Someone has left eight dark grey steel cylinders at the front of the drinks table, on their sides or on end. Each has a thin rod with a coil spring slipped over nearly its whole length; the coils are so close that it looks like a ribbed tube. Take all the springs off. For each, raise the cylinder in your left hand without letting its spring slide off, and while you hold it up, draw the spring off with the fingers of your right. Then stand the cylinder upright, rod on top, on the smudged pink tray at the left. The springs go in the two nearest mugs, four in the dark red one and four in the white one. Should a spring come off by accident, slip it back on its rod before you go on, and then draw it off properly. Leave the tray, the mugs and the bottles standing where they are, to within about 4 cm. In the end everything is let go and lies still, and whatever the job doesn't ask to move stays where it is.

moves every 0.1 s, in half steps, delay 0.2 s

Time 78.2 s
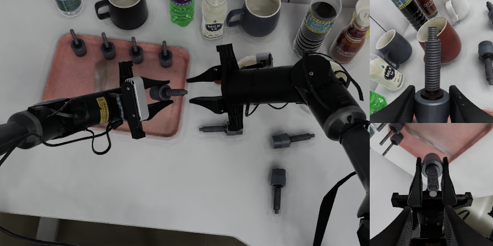C570 R506688334418554520516555418029 L491702343582543539512553416032

R500508500 L504492500
L502494502
L500494502
hold
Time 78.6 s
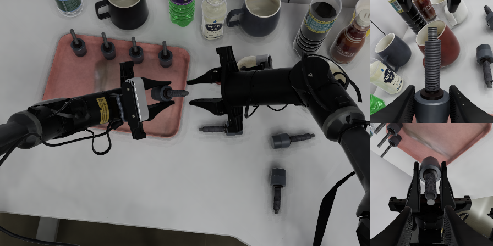C570 R506690334418554520516554417029 L492702342583542538512553416032

hold
hold
R484514504
R469528510
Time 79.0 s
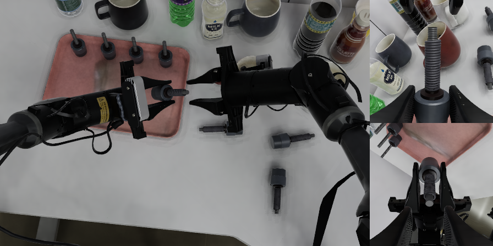C570 R506690334418554520516554417029 L492701342583541538512553416032

R457536511
R455536513
R469518512
R483500510
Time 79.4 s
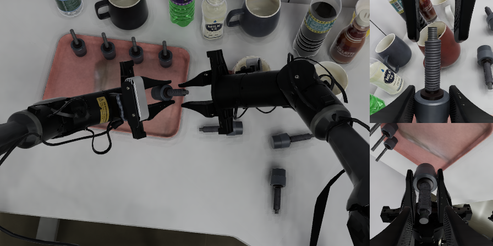C570 R501696335419555519516553416029 L492701343583541538512553416032

R493488509504498502471
R495486507504498502471
R496490502502496502486
R496494498500496502488
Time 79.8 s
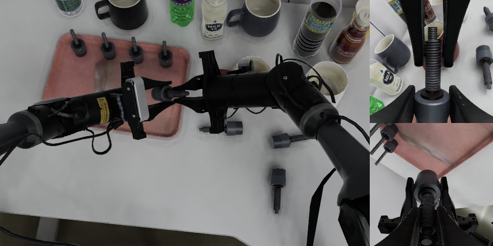C570 R499697336419555521515554417013 L492701342583542537511553416032

R498494498500496500488
R498494498500498500488
R500492496501504490490 L500502500499492510507
R504492496504512479490 L498504500496486521500
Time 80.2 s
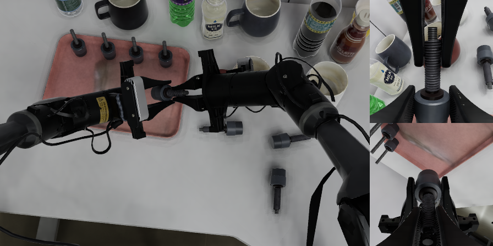C570 R499697337419555520516554417013 L492701342583541538512553416032

R497490494507520469490 L496506500493482531500
R491490495508524463490 L494508503492478535500
R492490497508522467490 L493508505494480533500
R492492499507520475490 L491508505495484529500
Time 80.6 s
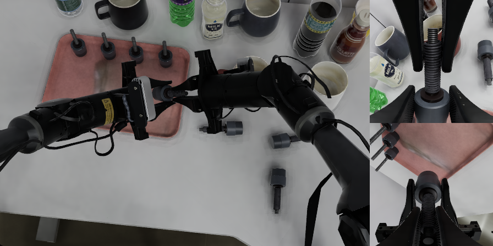C570 R499696336429565527518553417013 L492701342574552543512552416032

R505470489506512485490 L493506505498490518490
R516450478503506494490 L493504507501494512490
R530424466 L491504507503494508490
R537408457504500500490 L489508507501496508490
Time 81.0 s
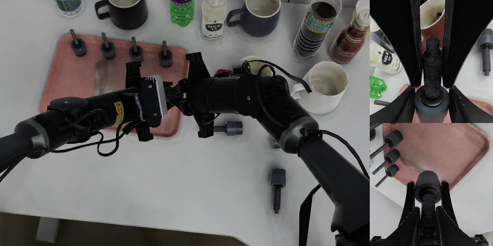C570 R499693334440573533518553417013 L492700342567559545512551415032

R577422473509504491490 L479514510494488499490
R614444493514510482490 L466518516487480491490
R647478519513516474490 L439526529477464478490
R665506537511522469490 L419534535470452467490
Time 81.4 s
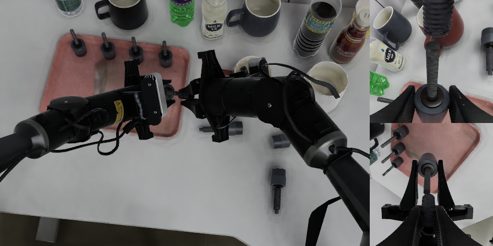C570 R508680329442573535520555419013 L491701343565559547517550415032

R668526545504522465490 L408536543471442461490
R664534548500522464490 L403536545473438459490
R662540548496520464490 L395538550479434458490
R661546552492518465490 L391538551483430460490
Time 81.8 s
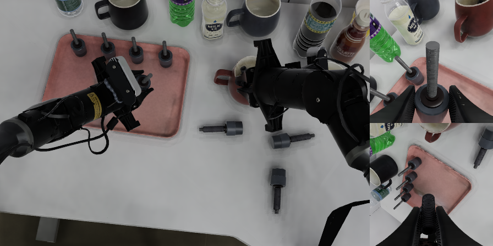C570 R534681335460581544519554418013 L475704351559555559553529420032

R657550554490516465490 L385538553492428465490
R655554555488516465490 L382538556496426468490
R643564550484512468490 L381544554501422474490
R632572545482508468490 L383548552504420479490
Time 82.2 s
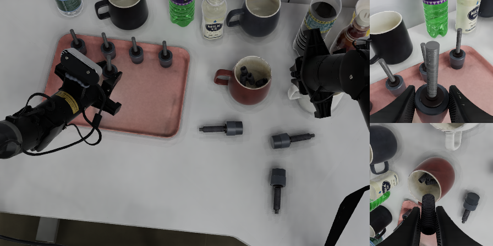C570 R559689343480589541520544413013 L457709360542548577585509448032

R592568532483502476490 L396560542505422491490
R558560517486498483490 L411568534506424499490
R529534509493498491490 L444562520507442505490
R515512506499500494490 L469554512505460507490
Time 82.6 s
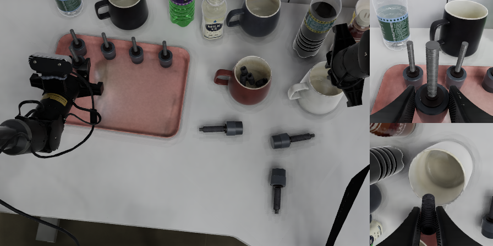C570 R575701349494595530523531408013 L440719367507544589600499492032

R513498507 L486532504503480508490
R511494507 L496516500503494508490
R509494507 L500506500503500508490
R509496505 L502504500501502506490
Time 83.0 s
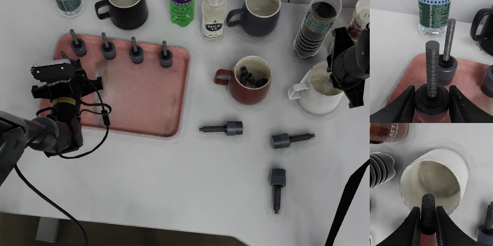C570 R576703349495596529524529407013 L436725368489543590599501511032

R506498503 L504506500501504506490
R506498503 L504506498501504506490
R504498504 L504506498
R502498504 L504502498
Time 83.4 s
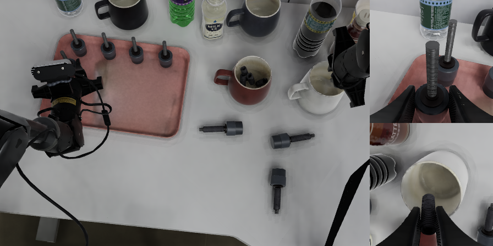C570 R576703349496596529525529408013 L436725368489542590599502511032

hold
hold
hold
hold
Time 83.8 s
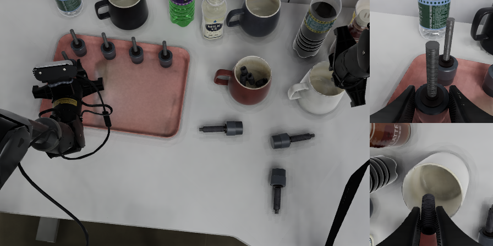C570 R577702349496595530524530408013 L436725368489541590599503510032

hold
R499526508 L500512498
R498554516 L500520500496500500490
R499580522 L500524500
R496598521 L500522502
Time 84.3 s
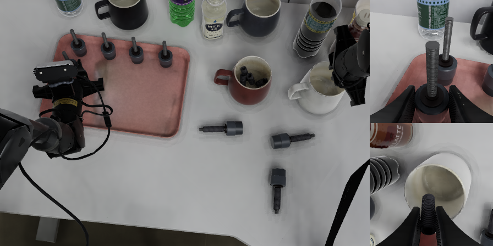C570 R577704351496595532524532408013 L436726368489542590599504510032

R498592518 L500512504498500498518
R498580516 L501506506500498496518
R497552508498498500514 L502490480498498496514
R496528500498498500508 L503474455
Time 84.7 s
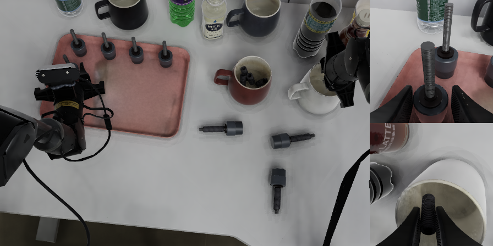C570 R577718355496595531524531408013 L436728368490542590599505509048

R497514494498498500505 L530458428487512493500
R497510492 L553448413479524488500
R496478482 L599460414468544486500
R497444472 L635476416460558486500
